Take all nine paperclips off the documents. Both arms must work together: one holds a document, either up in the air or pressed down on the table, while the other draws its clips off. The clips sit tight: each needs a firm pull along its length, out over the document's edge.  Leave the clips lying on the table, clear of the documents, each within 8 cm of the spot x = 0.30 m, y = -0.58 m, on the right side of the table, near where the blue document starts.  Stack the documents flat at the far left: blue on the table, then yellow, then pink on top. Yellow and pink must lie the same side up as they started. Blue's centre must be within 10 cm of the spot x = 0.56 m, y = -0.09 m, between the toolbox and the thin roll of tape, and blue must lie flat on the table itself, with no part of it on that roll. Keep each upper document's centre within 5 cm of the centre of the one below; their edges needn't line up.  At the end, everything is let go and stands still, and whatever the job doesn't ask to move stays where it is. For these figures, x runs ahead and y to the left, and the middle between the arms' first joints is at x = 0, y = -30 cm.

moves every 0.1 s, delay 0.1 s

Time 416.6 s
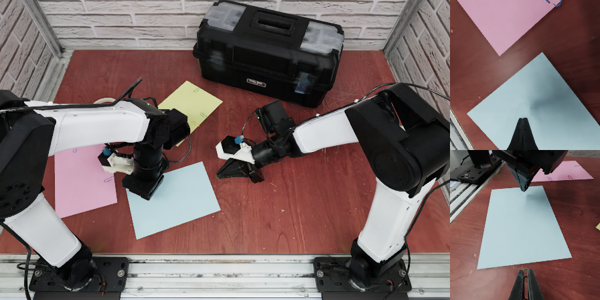C558 R496667333415548478476502597007 L451672322476596483533525591000

R513501510500504499495 L497489501
R524501520500507499495 L494479502
R533501526500509498495 L492469503
R539501528501510498495 L491472503500504499500
R539500524501509498495 L488479501499508499500
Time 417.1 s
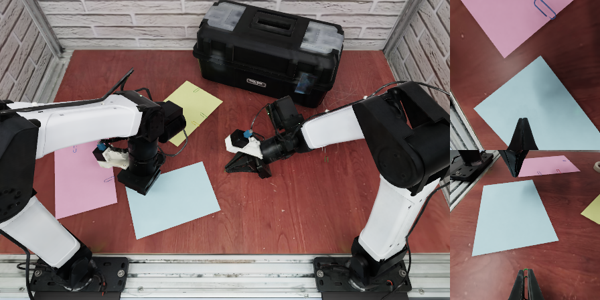C558 R504668340415550486486504599007 L450664324478596485533522592000

R538499523501509499495 L486486500499511499500
R540499521501509499495 L487490501499514498500
R541499520501509499495 L489493502500517497500
R541498518501509499495 L489496502500518497500
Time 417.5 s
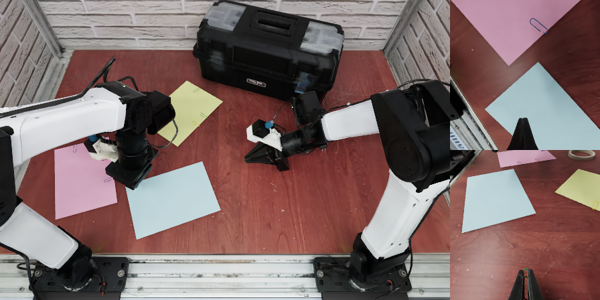C558 R517669347415552496498504600007 L446660325480597487544520588000

R541497516501509499495 L489500501500519497500
R542497514501509499495 L488502502500519497500
R542497513502509499495 L489503503500520496500
R543497510501509498495 L491503506501520495500
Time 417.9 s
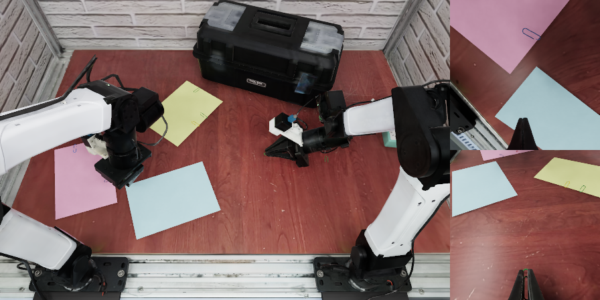C558 R531669353416553507511504599007 L442659325482598490558519579000

R544497508501510498495 L491504507502520494500
R544497506501510498495 L492504508502520494500
R545498504501510498495 L492504508502520494500
R546500500500510497495 L494504508502521493500
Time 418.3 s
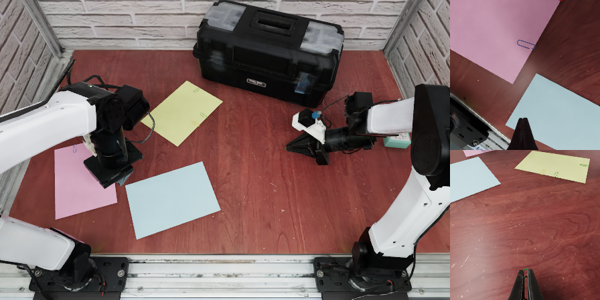C558 R545668356418554519524503597007 L438659326485599493571515568000

R545501497500510497495 L495505508502521493500
R545501494499511497495 L495504508502521492500
R545502491499511497495 L496504508503521492500
R542503488498510497495 L496504508503520492500
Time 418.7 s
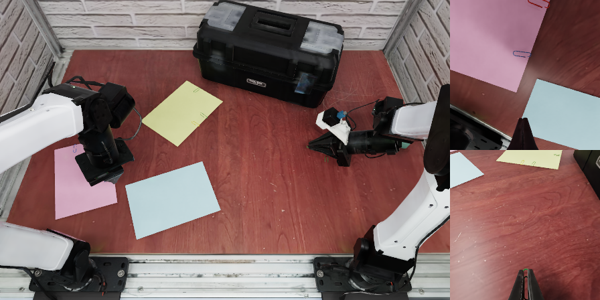C558 R560668357423556531538501593007 L434659327489599496583511555000

R540509484498510497495 L496504509503522491500
R538514481498511498495 L495504510503524491500
R529515483497508498495 L497504509503521492500
R520520489498504498495 L502504507503515494500
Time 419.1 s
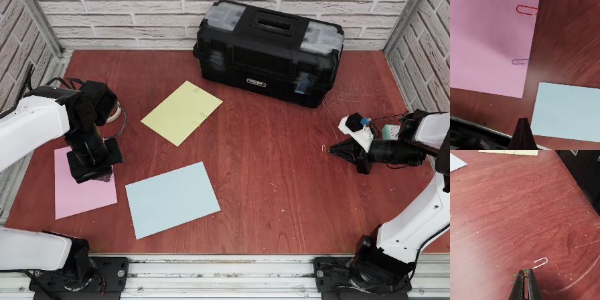C558 R574670353429558541551501586007 L430659328496600498593505538000

R514526495 L505504507502510495500
R508525496 L506504506502506496500
R506520497 L505504506502503497500
R504510498500500499514 L505504506502502497500
